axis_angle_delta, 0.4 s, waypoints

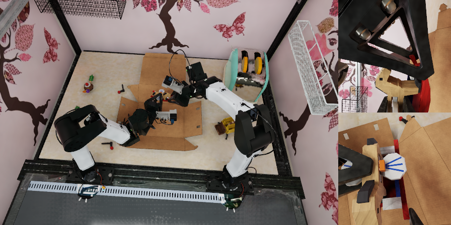R 334 -31 150, 16 68 -72, 97 -23 0, 36. L 324 21 171, 94 -35 0, 0 0 -100, 16. Camera -184 -35 915, 50 1 -87, 6 -100 2

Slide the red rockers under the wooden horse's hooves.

right position: -0.9 0.2 0.1; rotation: 0.19 0.56 0.81 0.9; gripper: 3.3
left position: 0.0 0.0 0.1; rotation: -0.79 -0.37 -0.50 0.3; gripper: 0.9
